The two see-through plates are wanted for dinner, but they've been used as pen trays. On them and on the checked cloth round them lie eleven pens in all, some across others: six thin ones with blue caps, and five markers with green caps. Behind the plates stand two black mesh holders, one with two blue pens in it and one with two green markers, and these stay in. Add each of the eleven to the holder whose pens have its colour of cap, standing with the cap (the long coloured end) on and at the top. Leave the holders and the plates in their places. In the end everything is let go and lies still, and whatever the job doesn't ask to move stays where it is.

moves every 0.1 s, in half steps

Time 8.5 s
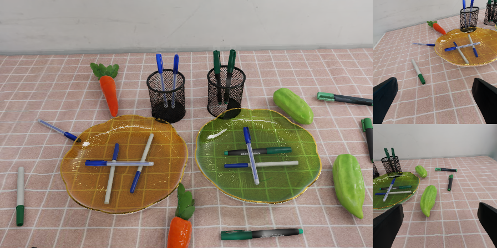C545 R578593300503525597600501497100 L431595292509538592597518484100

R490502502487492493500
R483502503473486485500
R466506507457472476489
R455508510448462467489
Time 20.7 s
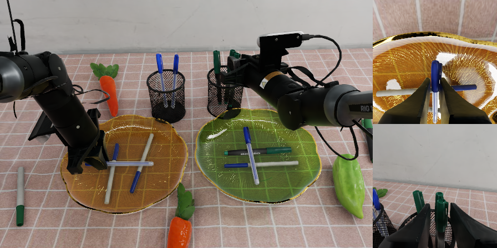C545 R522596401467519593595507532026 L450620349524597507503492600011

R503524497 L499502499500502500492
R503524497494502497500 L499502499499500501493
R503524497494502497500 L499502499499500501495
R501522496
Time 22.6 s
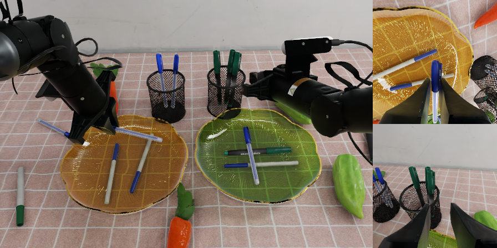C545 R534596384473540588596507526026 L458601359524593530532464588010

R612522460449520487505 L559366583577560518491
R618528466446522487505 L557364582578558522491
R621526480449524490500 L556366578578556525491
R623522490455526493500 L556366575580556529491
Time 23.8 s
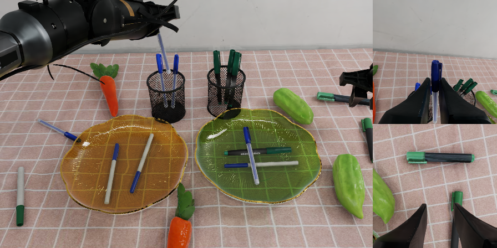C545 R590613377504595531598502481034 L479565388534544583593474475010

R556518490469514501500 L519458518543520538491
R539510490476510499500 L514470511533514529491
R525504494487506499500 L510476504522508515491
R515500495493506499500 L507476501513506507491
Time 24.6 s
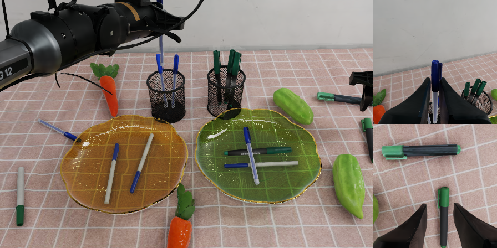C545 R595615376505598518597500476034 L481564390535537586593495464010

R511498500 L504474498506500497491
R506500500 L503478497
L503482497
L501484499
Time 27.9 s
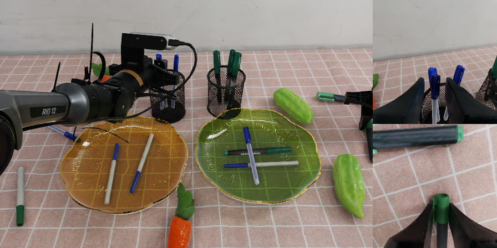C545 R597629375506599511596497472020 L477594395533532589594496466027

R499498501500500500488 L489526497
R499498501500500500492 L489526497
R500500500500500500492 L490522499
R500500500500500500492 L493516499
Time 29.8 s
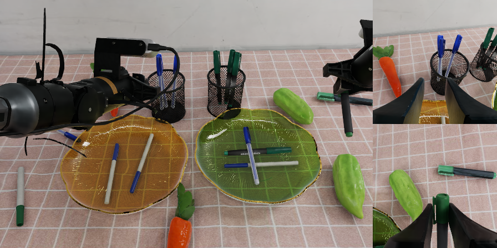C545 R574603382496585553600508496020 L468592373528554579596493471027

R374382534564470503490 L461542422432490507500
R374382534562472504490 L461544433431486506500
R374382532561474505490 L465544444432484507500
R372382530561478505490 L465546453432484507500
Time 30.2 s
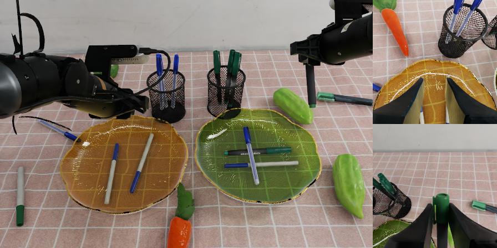C545 R553586389484563576599508514020 L462598363520581555598488482027

R371382529561478505490 L463554454430484510500
R368386529564482508490 L466552457432486510500
R368390529565484510490 L471546458437486512500
R376410529561488511490 L476536467445488511500
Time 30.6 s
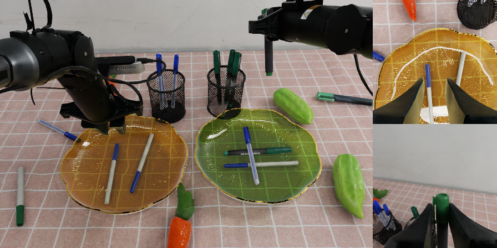C545 R531569394472533590596505528020 L458606359512596524599489494027

R386434527557494510490 L482526472452488510500
R416468522544500506490 L485516478463490507500
R441486516535504503490 L487508482472492506500
R469492509521504501490 L490502488483496506500
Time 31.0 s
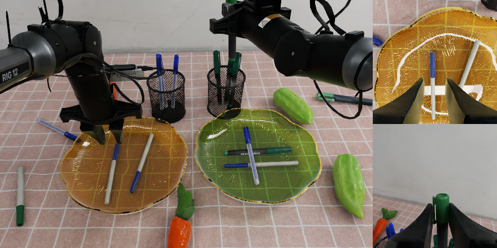C545 R516565398469512594595501531020 L456610357509600505600491501027

R489490506513502501490 L493498493490498505500
R499486501507502501490 L496496496494498503500
R500486500506500503490 L494496497
R499488499 L494496497
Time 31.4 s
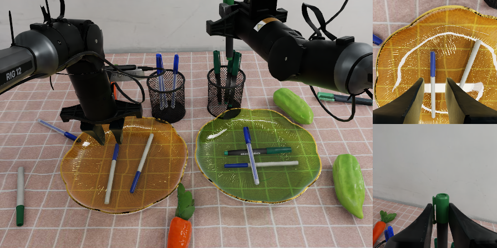C545 R515565399470509595595501530020 L456610357508600503600492501027

R497488500 L494496497
R500492500 L496498499
R500494500
hold
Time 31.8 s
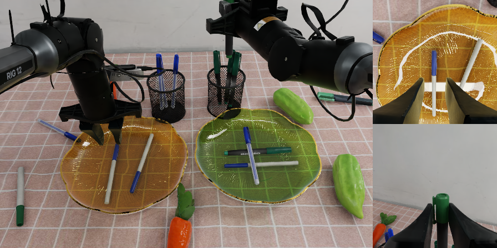C545 R515564399470507595595501530020 L456609357507600502600493502027

hold
hold
hold
R494530500500502500490 L501516499499500501500
R490558502499504499490 L500534497496500502500
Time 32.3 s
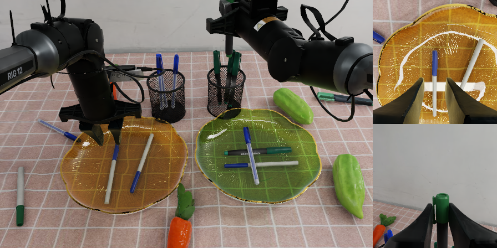C545 R515564399470506595595501530020 L456610357507600502600493502027

R492560500 L500534497
R487578499 L501536496493500502500
R487586499496504499490 L503536497
R489586500 L503536500
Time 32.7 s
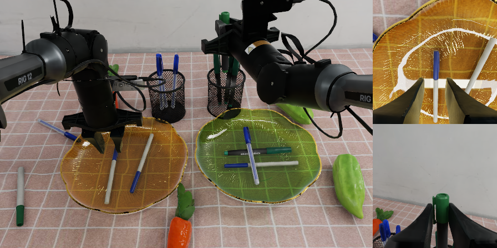C545 R514575399472507596596500528020 L455615356506600498600494503027

R487588499 L503534500497500500500
R490580499 L504532498
R490570499499502499490 L503530497
R491552497 L503522497497500500500
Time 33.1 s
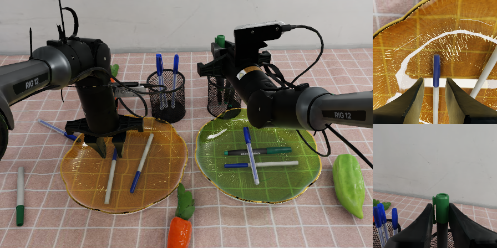C545 R512587399473507596596500527020 L455619356505600497600495503027

R490544496 L503518497
R493540496 L504514498
R494538497 L504512498
R496536496500502500490 L504510498
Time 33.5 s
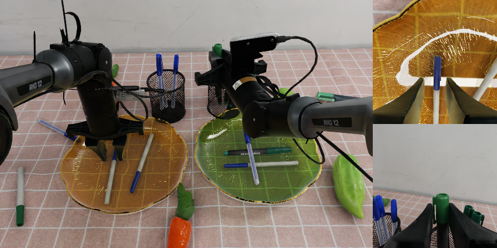C545 R511591399474507596596500526020 L455621356505600495600495503027

R496532496 L506508500
R496526496 L504508498
R498526496 L504508498500502500492
R498528496 L504508498500502500492
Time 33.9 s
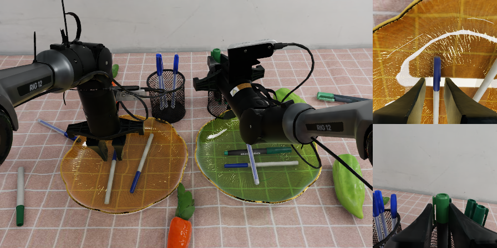C545 R511594399474505596597499526020 L455621356505600496600495503022

R498530496 L504508498500500500495
R498526496496500499516 L501506499500500500488
R498520496496500499516 L501504499500500500492
R498514496497500500510 L501502499500500500492
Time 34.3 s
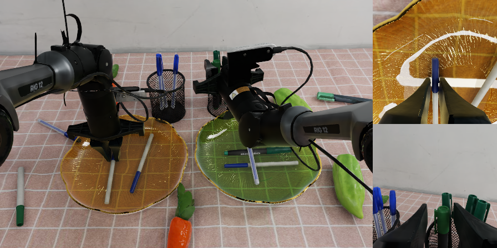C545 R511596399474505597597499526034 L455622356505600496600495503010

R498514496 L501502499500500500492
R498514496 L501502499500500500493
R498516496 L501502499500500500495
R500514497 L501502499500500500495
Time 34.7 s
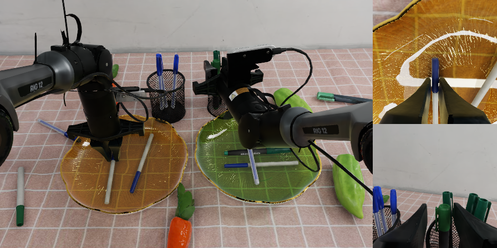C545 R510596399474506596597500526034 L455622356505600496600495503010

R501510499
R501506499
hold
hold
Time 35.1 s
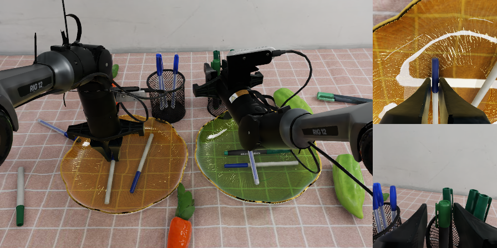C545 R510598399474507596597500526034 L455622356505600496600495503010

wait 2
R505496483497500497500 L500486500
R510492463494498497500 L500470500
R518480432489496495500 L503440506514504497492
R524468410484494496500 L507410515528506494492
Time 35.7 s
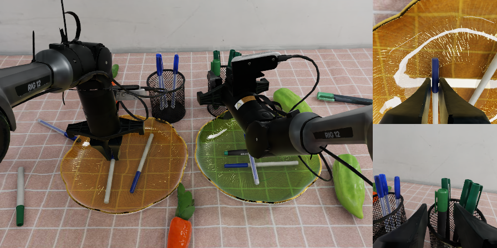C545 R513598391474513596596499527034 L456619356506600498600494503010

R530470407472492498500 L519382535552510489492
R530480413458492501500 L530372553572514485492
R531500424439492503500 L540362565582516484492
R534516433428492506500 L544354572584516484492
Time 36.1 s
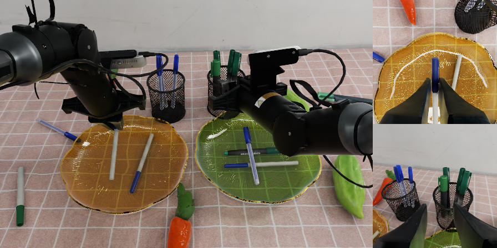C545 R517595377469535589595506531034 L460601362514593533599487493010

R540534447420496506495 L546348577584516484492
R541544454415498508495 L546344577583514485492
R537546464415496508495 L549344577582514484492
R537544466415498508500 L550342575580512485492
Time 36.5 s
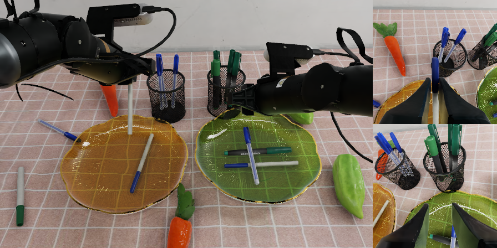C545 R523602369466569564594524525028 L468581373525569568597485479010

R533546471417494506500 L552344579583512485492
R532554469413494508500 L554346579584510484492
R526548470420492506500 L549376574579508487492
R520538470428490506500 L543406565572506488492
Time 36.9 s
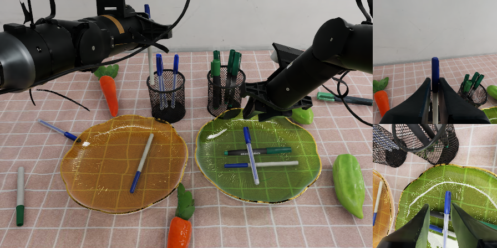C545 R528610366462588527593536513028 L477564384534533588594489468010

R513522474446490504500 L528440549555504491492
R511512477460490504500 L518462533542502496492
R508504483476494502500 L508472518527502498492
R505498489486496503500 L500476508514500500492
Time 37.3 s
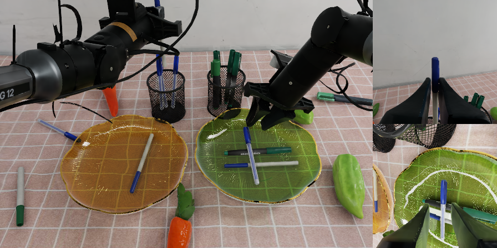C545 R529613363460591508592539509028 L480562389537515592593492464010

R504496493493498502500 L497478503508500500492
R503494494 L497478503507500501492
R504494496 L497478503507500501492
R504496496 L497478503506500500492
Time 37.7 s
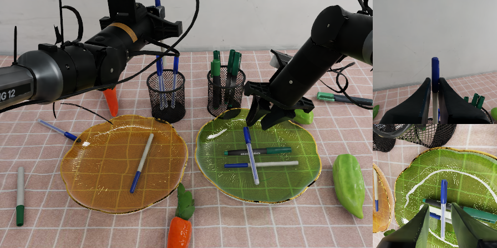C545 R529613363460591507591539509028 L481562389537514592593493464010

R504496496 L494480503
R503498497 L494482503
L497482503
L499484501
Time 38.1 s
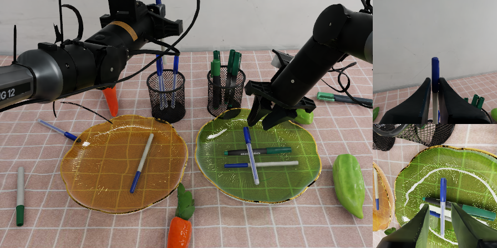C545 R530612363460591506591540509028 L481561389537513592593494463010

L497488500
L497494500
L497496500
L497496500
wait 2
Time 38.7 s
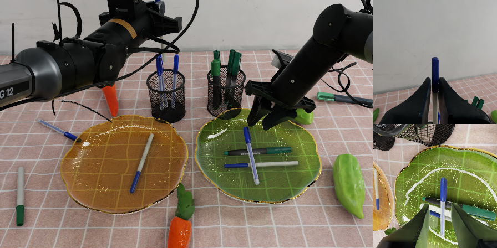C545 R530612363460591506591540509028 L481560389537512592593493463010

hold
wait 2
R496502499503502489500 L502532504
R493504499504504476500 L504560507
R494504500504504476500 L503566508
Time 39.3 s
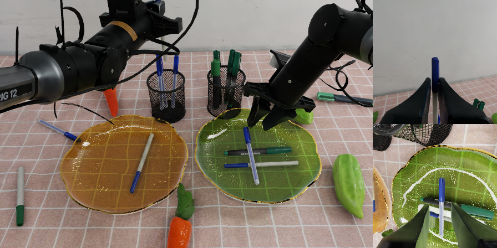C545 R530613363465594507594534508028 L481562390537509592593493463010

R490504499504504476500 L506590508
R490506499505504474500 L506600508494498503492
R493506499505506474500 L507602507
R494508497508508472500 L506608508
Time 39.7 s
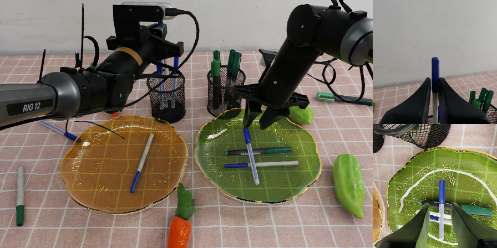C545 R528613363478597511597521507028 L481574392537510593593493464010

R493508499509508470500 L510606507
R494506500509508473500 L510594504
R496518502504506482500 L510584501
R499530501500502489500 L508574500
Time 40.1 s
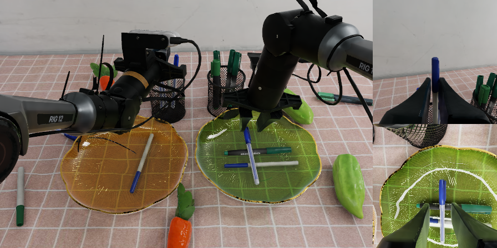C545 R527615363490599514599509505028 L482586393537510593593493464010

R501534501496502493500 L507566498
R500534503497500494500 L506556497
R497528503498500496500 L504546496
R497524503498500496500 L504538496
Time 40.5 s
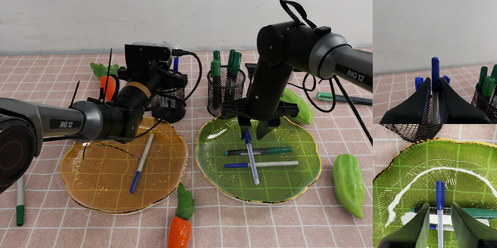C545 R527621362493599510600507504028 L482591394537510593593493464010

R497520506 L504534496
R497518506 L504534496497500503492
R497516506500500497500 L506530494497500503514
R496516507 L504526493497500503514
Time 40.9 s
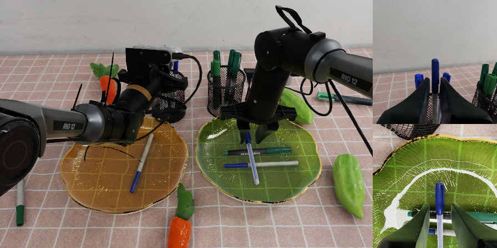C545 R527623362493599509600506504028 L482593394537509593593494464017

R497516506 L504524493496500502510
R497510503500500497492 L504526493
R497504503503500497492 L503526494
R497502503 L503524494
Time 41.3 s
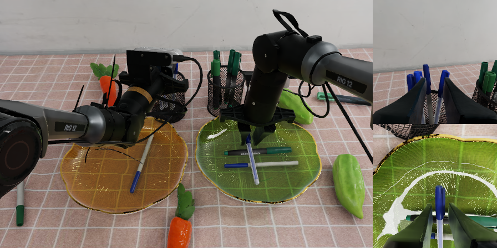C545 R527625363494599508600506504021 L482594393537510593593493464022

L501516496
L501508499
hold
R499500501501500499492
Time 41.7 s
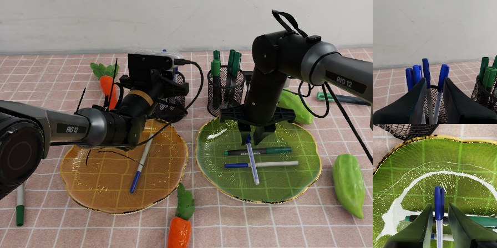C545 R528625363495600508600505504019 L483596393537511592593493464022

R499500501501500499492
R499500501500500500489
R499500501500500500491
R499500501500500500492
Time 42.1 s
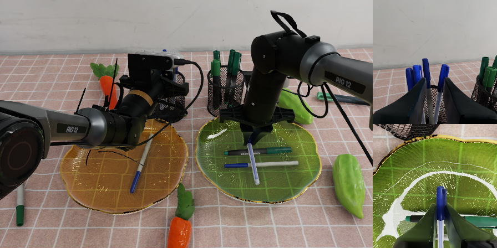C545 R527625363495600509600505504010 L483596393537511592593493464022

R499500501500500500495
R499500501500500500495
hold
hold
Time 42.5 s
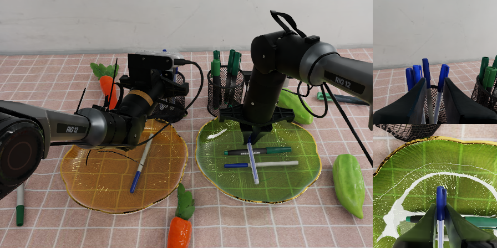C545 R527625363495599509600505504010 L483596393537511592593493464022

hold
hold
hold
hold
